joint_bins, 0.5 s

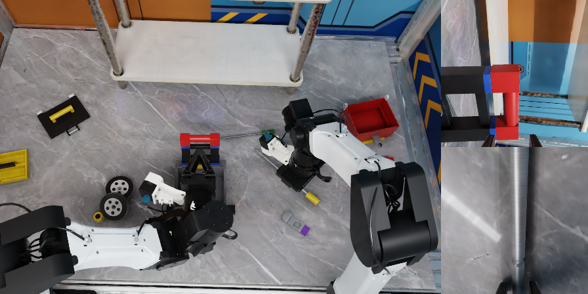R joints 14 104 64 -52 0 -33, 294 -232 14, -3 -2 -100, 73 -69 -1, 19. L joints -69 103 48 33 -70 -111, 287 -6 149, 99 3 -14, 14 0 99, 28. Camera -43 -40 890, 43 -1 -90, 2 -100 2

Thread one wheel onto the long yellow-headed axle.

123 110 134 109 121 125 52 133 69 96 91 166 182 237
